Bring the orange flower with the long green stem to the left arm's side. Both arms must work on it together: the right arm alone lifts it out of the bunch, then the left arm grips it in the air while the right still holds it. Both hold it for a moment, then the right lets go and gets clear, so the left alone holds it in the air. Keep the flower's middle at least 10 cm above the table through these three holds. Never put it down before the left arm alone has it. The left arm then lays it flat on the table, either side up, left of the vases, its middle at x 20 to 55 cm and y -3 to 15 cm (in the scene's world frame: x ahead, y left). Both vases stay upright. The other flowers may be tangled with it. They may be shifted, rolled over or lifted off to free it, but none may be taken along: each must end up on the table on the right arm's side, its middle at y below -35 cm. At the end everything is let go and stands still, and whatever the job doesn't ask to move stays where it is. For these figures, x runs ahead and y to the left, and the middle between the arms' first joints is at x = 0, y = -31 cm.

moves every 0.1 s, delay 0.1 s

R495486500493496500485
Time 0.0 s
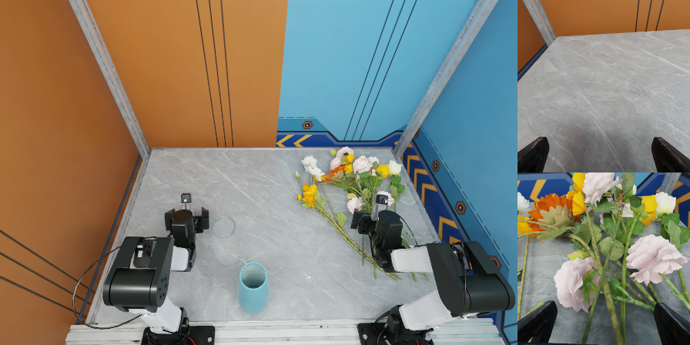C550 R603704380513543589599496488095 L441704380482541589598511515094

R490473499486492500485
R483464501482489501479
R477469500479487501487
R471501492471486500483
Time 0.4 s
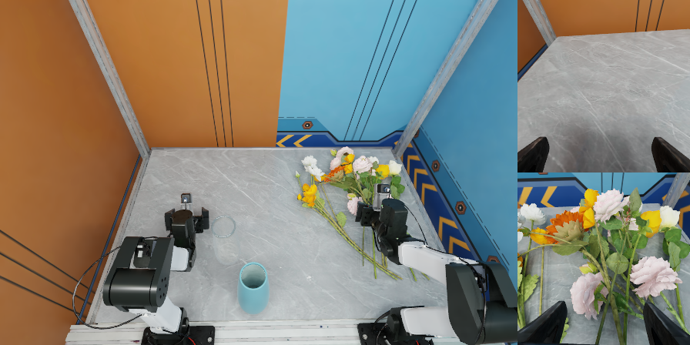C550 R599689384506549587600496495068 L441704380482541589598511515094

R467522485467486499490
R462526485467485500485
R463524487469486500490
R464519490472486500484
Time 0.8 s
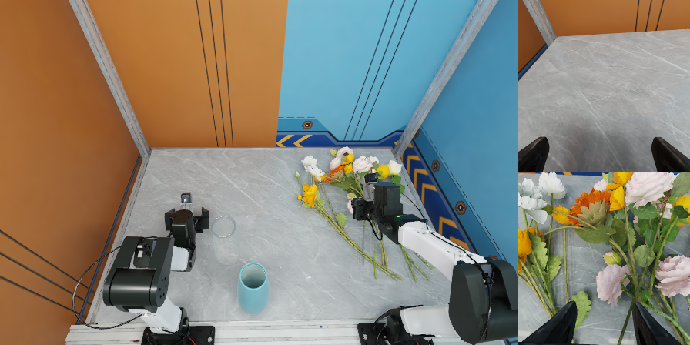C550 R590693382497570572600495508052 L441704380482541589598511515094

R463517491473486500489
R474513491480490500494
R481517493486494500491
R488519495491496500491
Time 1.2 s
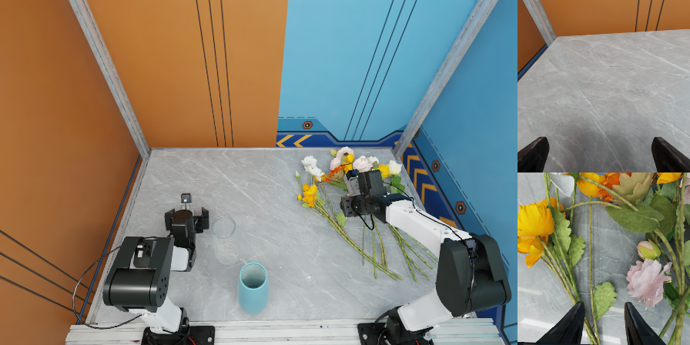C550 R580698382490584553598498521036 L441704380482541589598511515094

R488519500494497500495
R488515504496498501500
R489509507
R490504509
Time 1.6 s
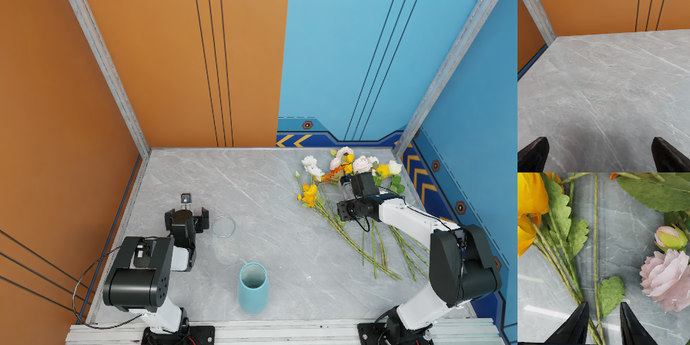C550 R579705380490588546597499523031 L441704380482541589598511515094

R490502510501499502500
R490501510
R490502510
R490502510
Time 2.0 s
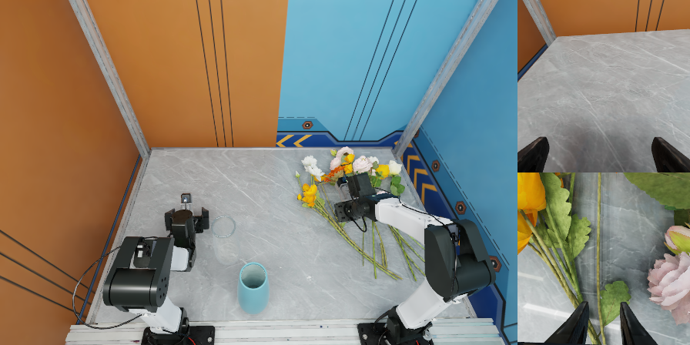C550 R577708381490589545597499524031 L441704380482541589598511515094

R491499509
R493497508
R494495507
R494495506
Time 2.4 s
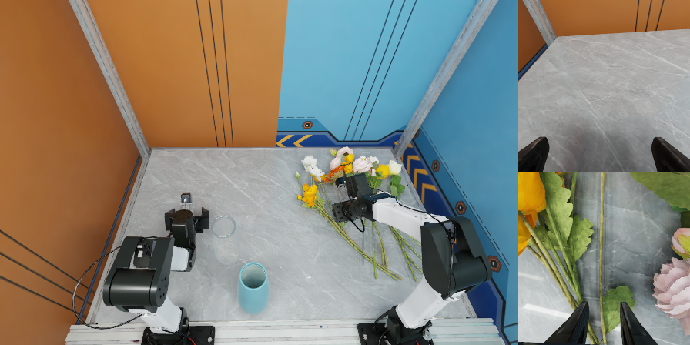C550 R576709382490589545597499525031 L441704380482541589598511515094

R494496506
R494496506
R495496506
R495496506
R495496506
R495496505
R495496505
R495496505
R495496505
R495496506
R495496505
R496497504
R497498502
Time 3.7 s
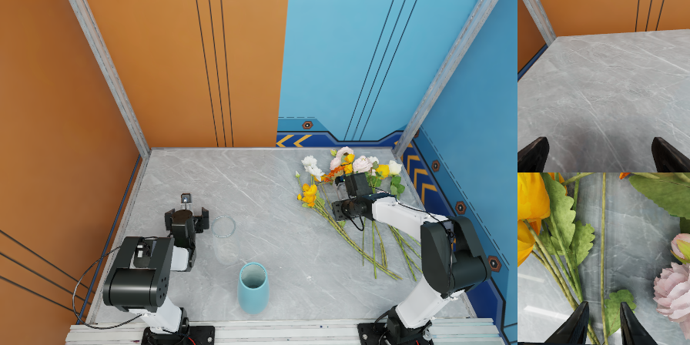C550 R576708383489588546597499524031 L441704380482541589598511515094

R497499502
R497499502
R497498502
R498498502
R498498502
R498498502
R498498502
R498498502
R498499501
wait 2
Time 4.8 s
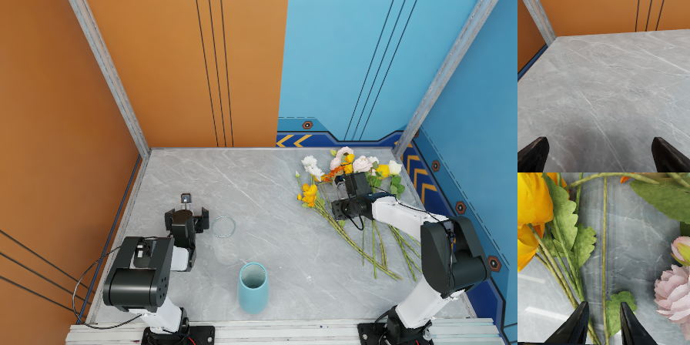C550 R575708383488588547597500524031 L441704380482541589598511515094

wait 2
R500509498500498499489
R500516497501497498489
R500516496501497498494
R500519496500497498500
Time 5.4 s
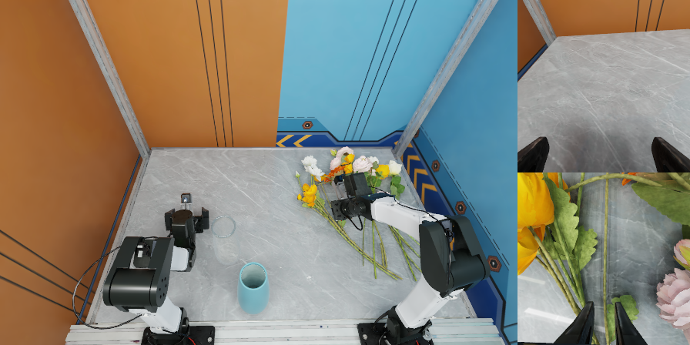C550 R575710384488587547597500525021 L441704380482541589598511515094

R501517499500498498500
R501514500
R501514499
R501513499499498498500
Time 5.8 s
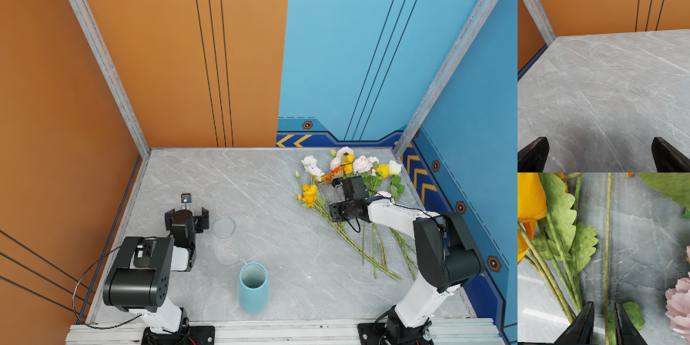C550 R574713385488587548597500526021 L441704380482541589598511515094

R502513499499498498500
R502513499
R502511500
R502512500
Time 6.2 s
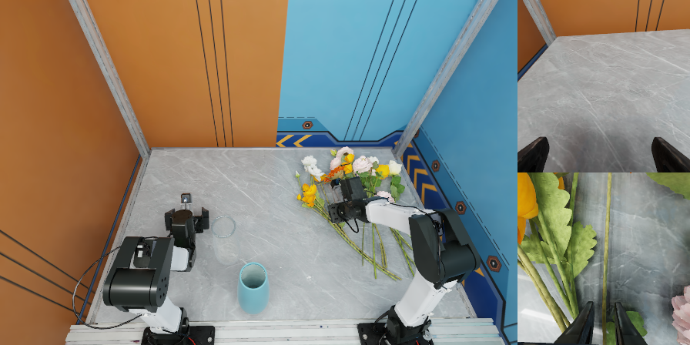C550 R574715386488587548597499526021 L441704380482541589598511515094

R502510499
R502507497
R502505497499499498495
R502504497499499498495
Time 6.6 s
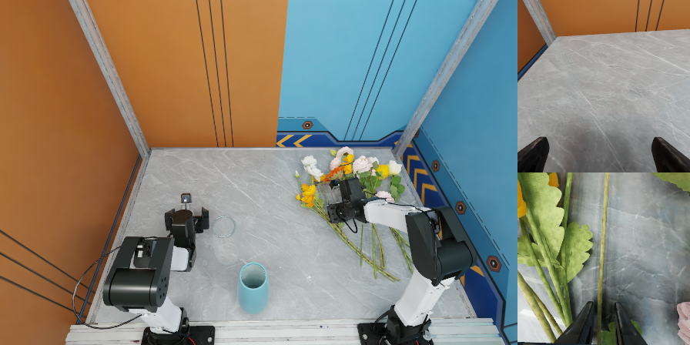C550 R574717386488587548597499526019 L441704380482541589598511515094

R503504496
R503503497
R503503497
R503503497
R503503497
R503503497
R503503497
R502503497
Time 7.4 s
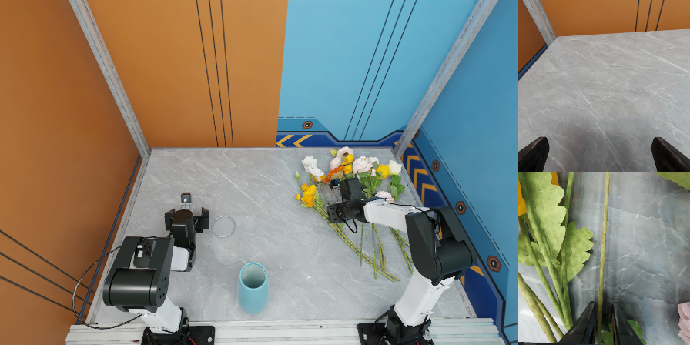C550 R574717386488587547596499527017 L441704380482541589598511515094

R502503497
R502503497499500499484
R502503497499500499484
R502503497499500499495
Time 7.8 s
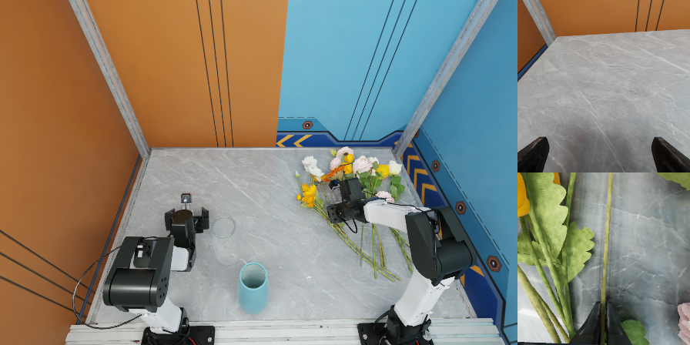C550 R574717386488587548596498527003 L441704380482541589598511515094

R502503497
R502503497
R502503497
R502503497
R501503497
R501503497
R501503497
R501503497
R501503497
R501503497
R501502497
R501502497
R501503497
R501503497
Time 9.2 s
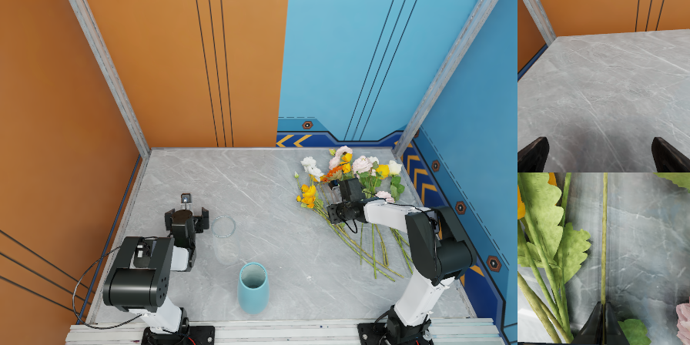C550 R574717386488587548596498527003 L441704380482541589598511515094

R501502497
R501502497
R501502497
R501502497
R501503497
R501503497
R501502497
R501502497
R501502497
R501502497
R501502497
R501502497
R501502497
R501502497
R495499496497507502498
R490495496494513504498
R484491495492519507498
R483488496490522510498
R485487497491523512498
R487487498491524513498
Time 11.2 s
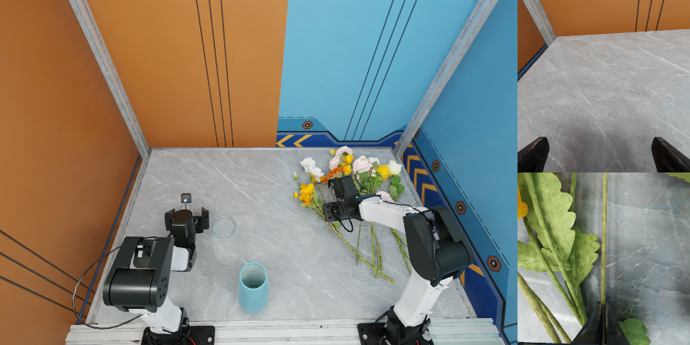C550 R569715385489589544599505515003 L441704380482541589598511515094

R487486498492523515498
R486485498493523517498
R486483498493521519498
R485480498492521520498
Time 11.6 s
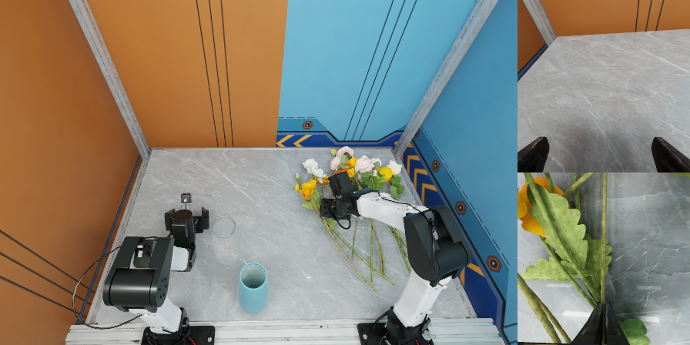C550 R565713384485591539598519493003 L441704380482541589598511515094

R487475497489519520498
R488471496486518519498
R490470496484515518498 L499485500499501501500
R493471497484513516498 L497470499499502503500
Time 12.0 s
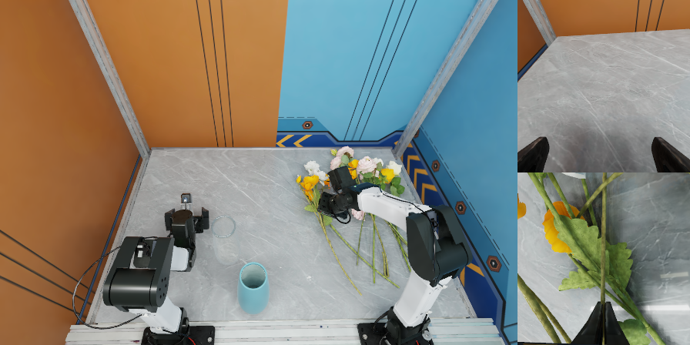C550 R561708383477591534593531479003 L441704380482541589598512515094

R494475499486511514498 L497457500499503504500
R495477499486510513498 L496450502499504505500
R496477500485510512498 L496458500496504505500
R497477501485510512498 L496468497493504505500
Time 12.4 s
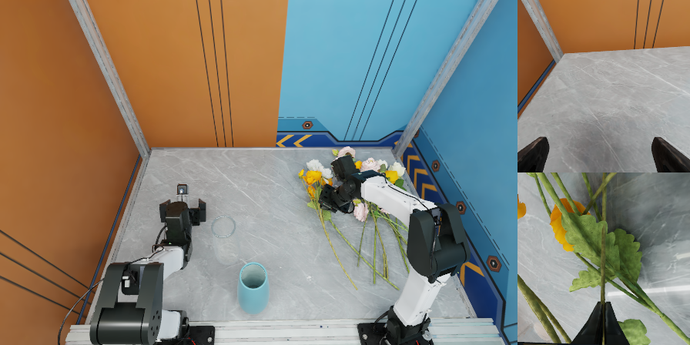C550 R560701383469592524587538467003 L440689381482537591598514514094

R497478501485510512498 L497469495492504506500
R497478499485509512498 L497466495492505506500
R497479498485509511498 L497463496493505506500
R498479498484509512498 L500460494494505506500
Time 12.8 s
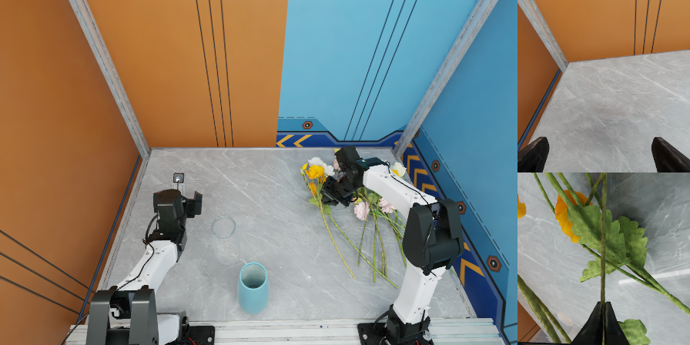C550 R559696385463591516580540456003 L438677381482540590598519510094

R498479498484510512498 L503461493494505506500
R498479497484510512498 L505463491494505506500
R499480496483510512498 L514465488494505506500
R498480496483509512498 L522468485494505506500
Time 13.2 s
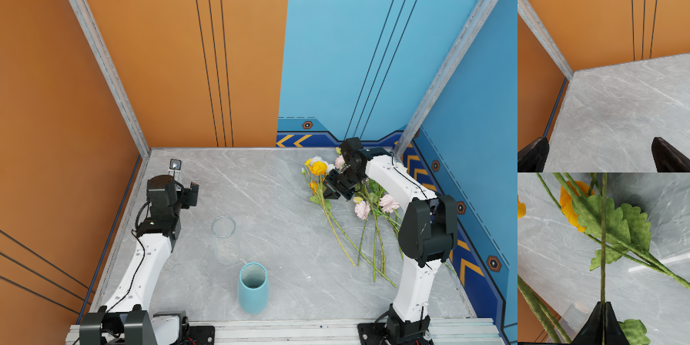C550 R559691386456589508573541446003 L438663381483542589597525506094

R498480497483509512498 L527471483494505506500
R499481492484509512498 L527471481495504507500
R499481487484510513498 L525470481495502507500
R500481485484510513498 L524471481496502508500
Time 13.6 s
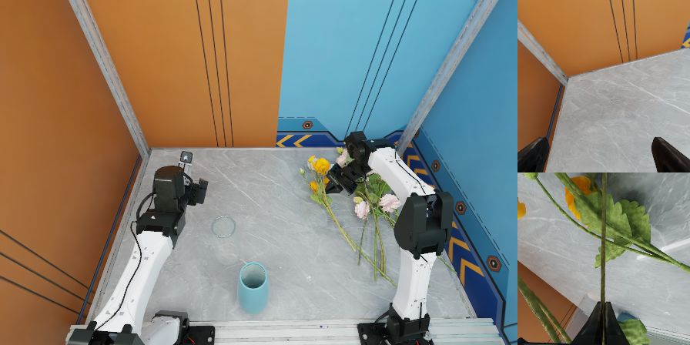C550 R560687388449586502566541437003 L448654377489545589596529497094

R501484478487509511498 L523469480496501508500
R503487471490508509498 L522471480496500508500
R503489466492507508498 L521471480496500507500
R504490460493507506498 L510482486497498505500
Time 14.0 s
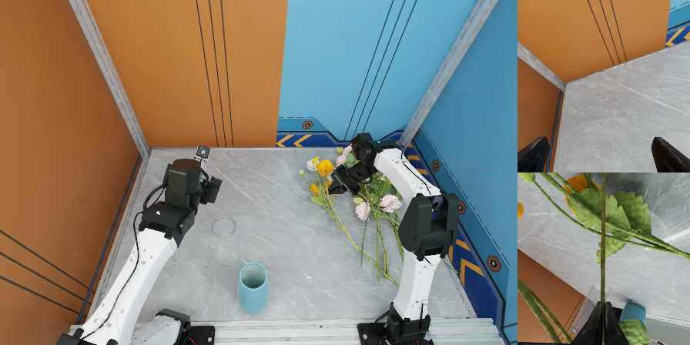C550 R561685382441581500558542431003 L461642372492546588593536490094

R505491464496506505498 L500495492497496504500
R505491468497506504498 L494505495496495503500
R503491478497506504498 L495504497498497502500
R502491483498506503498 L497500498
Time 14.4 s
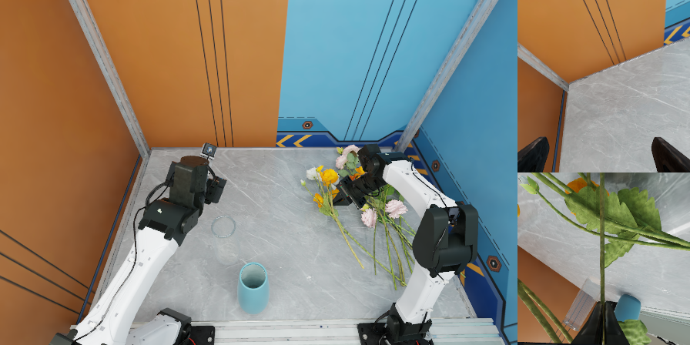C550 R563685373440580501556543430003 L461641370489548587592539490094

R501491485499505503498 L498498499
R502491483498505503498 L498498499
R502490484498505503498 L498498499
R502490485498504503498 L498498499
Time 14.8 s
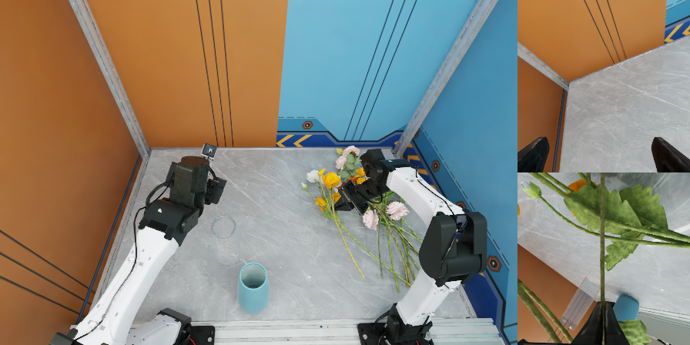C550 R563686369439579503555545430003 L461641370489548587592539490094

R501490486498504503498 L498498499
R501491487498504503498 L498498499
R501491488499504502498 L499498499
R501490490498504502498
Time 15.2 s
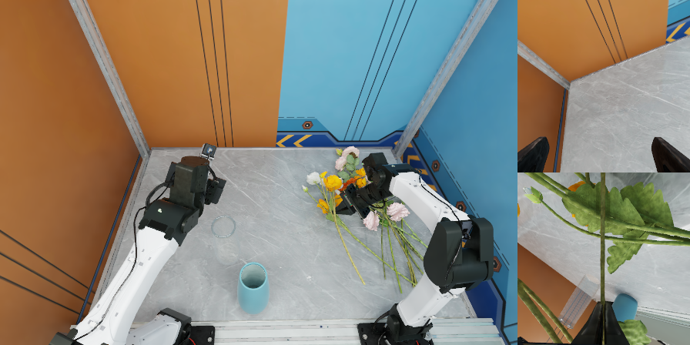C550 R563686367439579505555546430003 L461641370488548587591540491094

R501490493498504502498
R501490494497503502498
R501490495497503502498
R500491495497503502498
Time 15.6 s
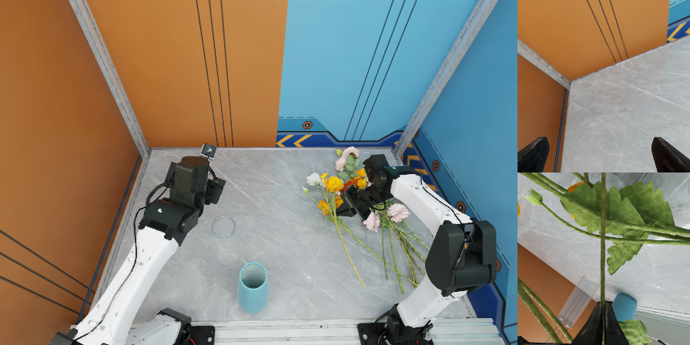C550 R564686366439579505554546430003 L461641370487548587591540491094

R500490495498503502498 L501498500
R501490495498503502498 L500498500
R501491495497503502498 L500498500
R501491495497503502498 L500498500
R501490495497503502498 L500498500
R500490495497503502498 L500498500
R501490495497503502498 L500498500
R501490495498503502498 L500498500
R501490495498503502498
R501490495498503502498
R501491495497503502498
R501491495497503502498
R500491495498503502498
R500491496498502502498
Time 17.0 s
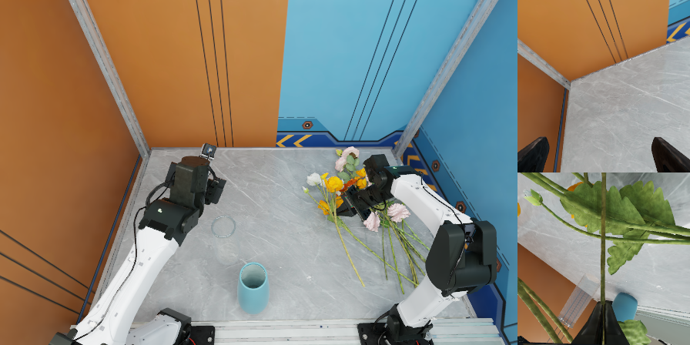C550 R564686366439579505554546429003 L461641370487548587591540492094

R500491496499502502498
R500492497
R500492497
R500492497
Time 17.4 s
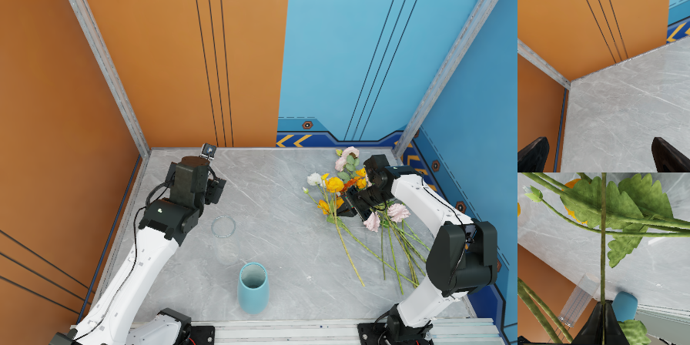C550 R564685365439579504553545428003 L461641370487548587591540492094

R500492497
R499493498
R498494500
R498495502
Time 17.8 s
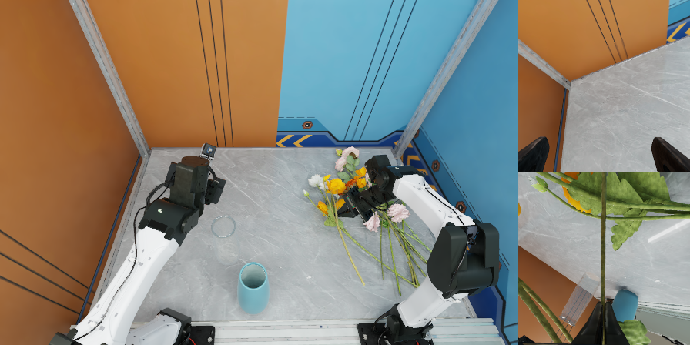C550 R564685364439579503552543426003 L461641370487548587591540492094

R497496504
R497496504503499501498
R497496505503499501498
R497496505503499501498
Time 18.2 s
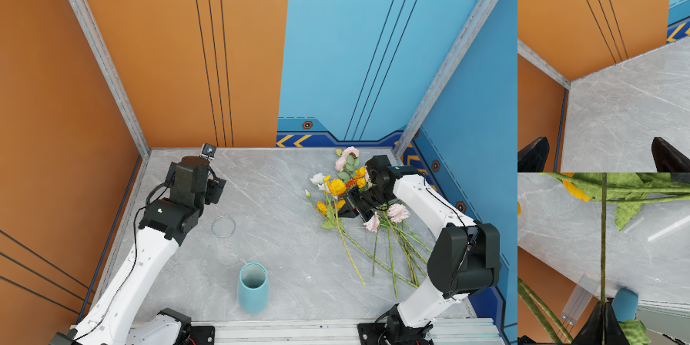C550 R565684363439579503551542425003 L461641370487548587591540492094

R491483501508500503498
R486469498512500505498
R479458502516502504498
R474452510518503502498
R474459516516504500498
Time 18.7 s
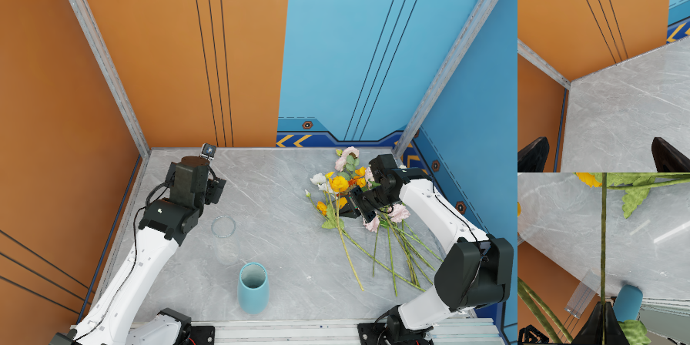C550 R562677360437577510548548427003 L461641370487548587591540492094

R475469532513508497498
R475476545513511496498
R474480554512513495498
R474489559510514495498 L514501495498502503493
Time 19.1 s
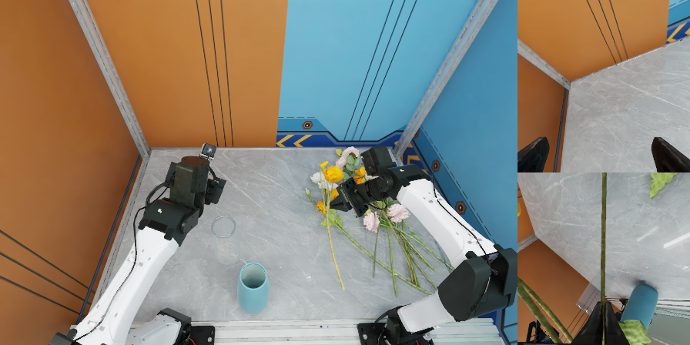C550 R553668365440578519545553428003 L461641370487548587591540492094

R474493562509515495498 L528502490496504506493
R474493563510515495498 L538504486495506509500
R481491551511511496498 L524509491494502509500
R480490550512511496498 L520515491492501511490
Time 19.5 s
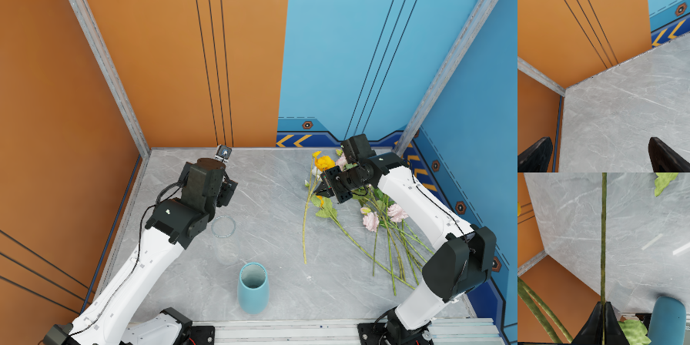C550 R546669375446581525539550423003 L472638367493547588589542484088

R477488551513511495498 L523516490492501512490
R471487558515512494498 L532514487492503513495
R477489548514509495498 L522514490493501511500
R478491548513511495498 L519514490493500512489
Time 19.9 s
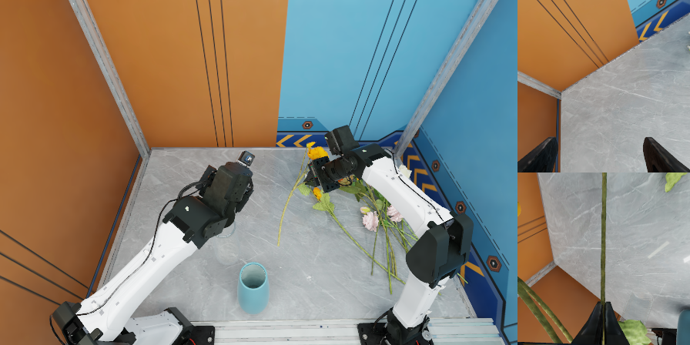C550 R539668385452582532535551421003 L483639364495550586584549477079

R478490550513512494498 L521514489493500513489
R473489554513512494498 L528514487493502514494
R479493542511510494498 L521515490493502513500
R489496527508507495498 L513516491494500513488
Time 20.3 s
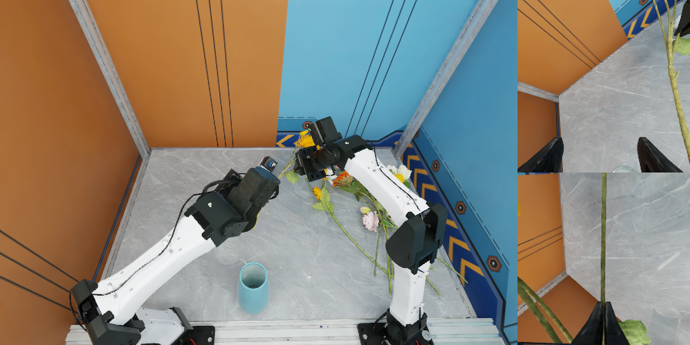C550 R531666398460581542530555422003 L495640360495554584578555469068

R497496517507505496498 L509514492494499512488
R498494515507503498498 L511512492495500511494
R496494515507502499498 L510513494495500510500
R495494515507502499498 L506513495496500510500
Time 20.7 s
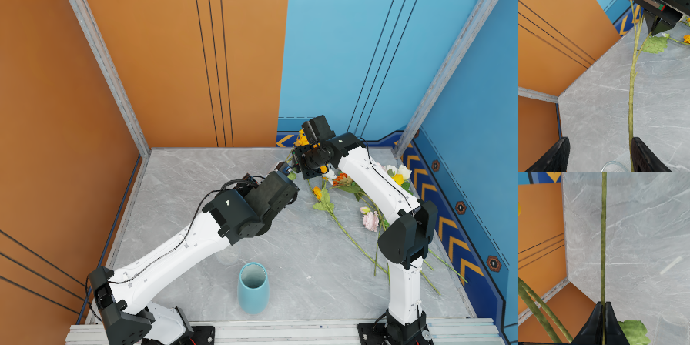C550 R531667398463583543529554421003 L500640358495556583574558466057

R495494515508501499498 L503512496496499510500
R494493516508501499498 L502512497496499509500
R494493516508501499498 L502512497496499509500
R494493516508501499498 L503513497497499509500
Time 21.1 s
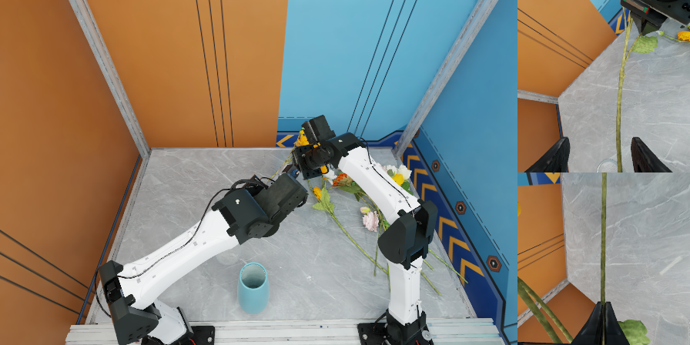C550 R532667398464583543529553421003 L503640357494557582572559464057

R494493516508501499498 L503512497497500509500
R494493516508501499498 L500512498497499508500
R494493516508501499498 L497511500497499508500
R494494514507501500498 L496511500498498507500
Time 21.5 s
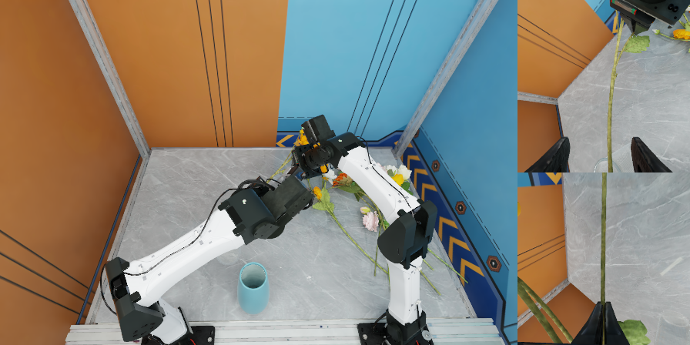C550 R531666399465582545529555421003 L505641356494558581570560462057

R495496510506500500498 L496511500498498507500
R496496507504499500498 L496511500498498507500
R497497505503499500498 L496511501498498507500
R497497504 L496511501498499507500
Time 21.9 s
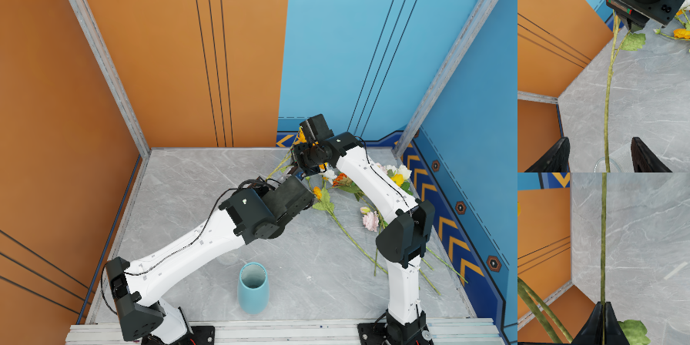C550 R531666401465581547528557423003 L505641356494558581570560463057

R497498503 L496511501498499507500
R497498503 L496511501498499507500
R497498503 L496511501498499507500
R497498503 L496511501498499507500
R497499503 L496511501498499507500
R497499502 L496510501498499506500
R497499502 L496508500498499505500
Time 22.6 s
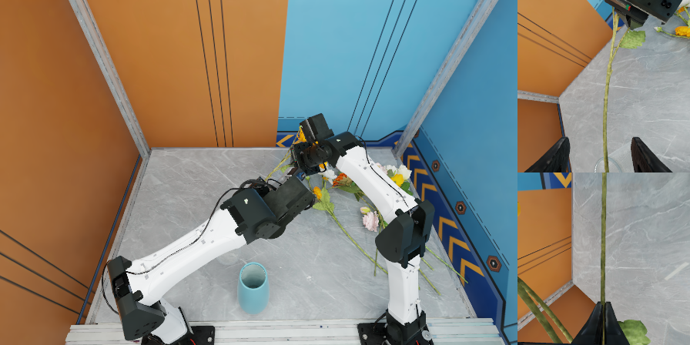C550 R531666401465581548528557423003 L505642356492558581569562463057

R497499503 L497506500499499504500
R497499503 L497504500
R497499502 L498504500
R497499502 L498503500
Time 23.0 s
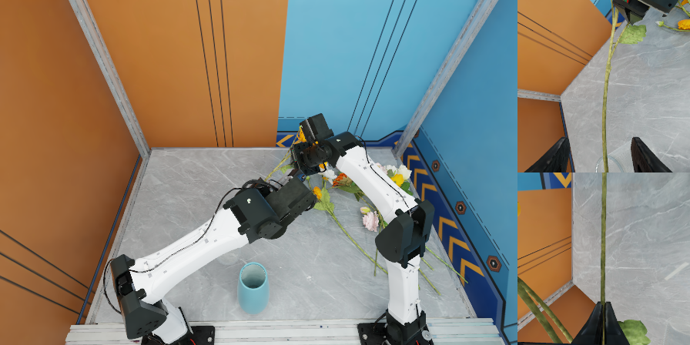C550 R531666401465581547528557423003 L504643356490558581568563463057

R497499502 L498503500
R497498502 L499503500
R497498502 L499503500
R497498502 L499503500
R498498502 L499503500
R498499503 L499503499
R498499503 L499503500
R498499502 L496512508499499500491
R498499502 L494520515499498500491
R498499502 L494523516499498499495
R498499502 L496518517499499497493
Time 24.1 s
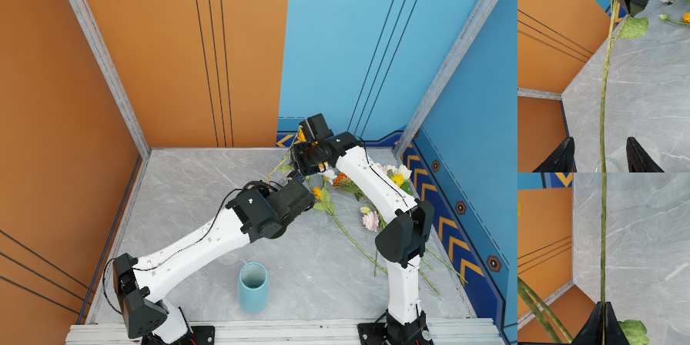C550 R530666401465581548528558423003 L503647358487559580566565463048

R499499502 L501512515500501496493
R499499502 L502510514500502495500
R499499502 L502510512500502496500
R499499502 L503506508500502496500
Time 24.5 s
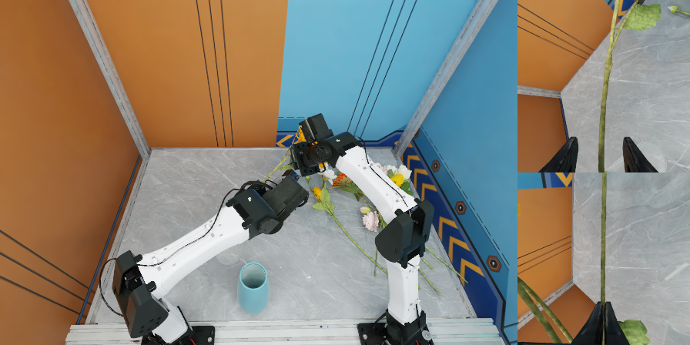C550 R530666401465581548529558424003 L501652363485559579567565464042

R499499501 L503504507500502496495
R499499501 L503504507500502496495
R499499501 L502507508499502497500
R499499501 L502508508499502497500
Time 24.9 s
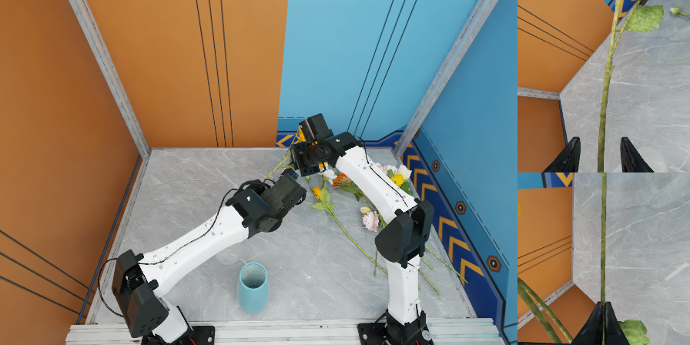C550 R530666402465581548529558424003 L501653365485558580568565465037

L502508508499502497500
L503507506499502497488
L503505504499502497488
L504504503499502497494
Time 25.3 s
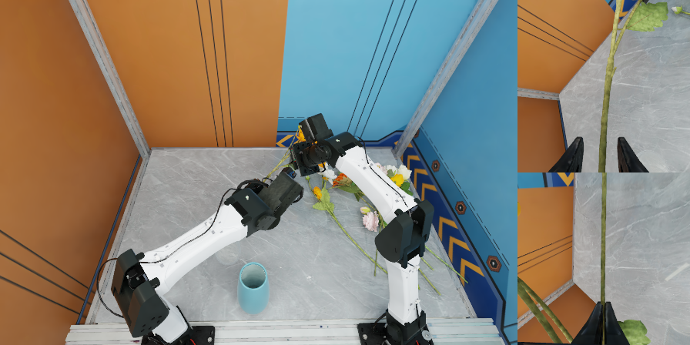C550 R530665402465580548529558424003 L500654367486558580568565465026

L503504502499502497500
L503505502499501498500
L502505501
L502505501498501498490
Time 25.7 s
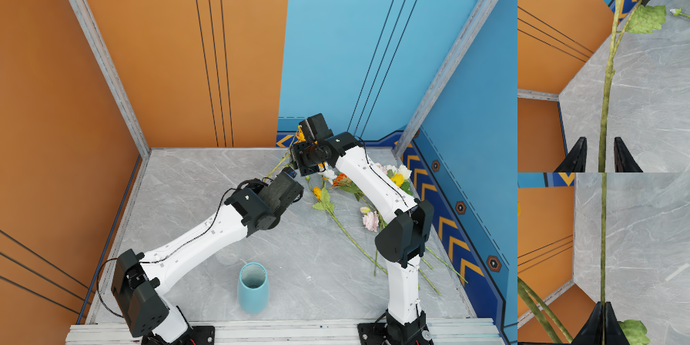C550 R530665402465580548529559424003 L501654367486558580568564465026

L502505501498501498490
L502505501499501498494
L502505501
L502505501
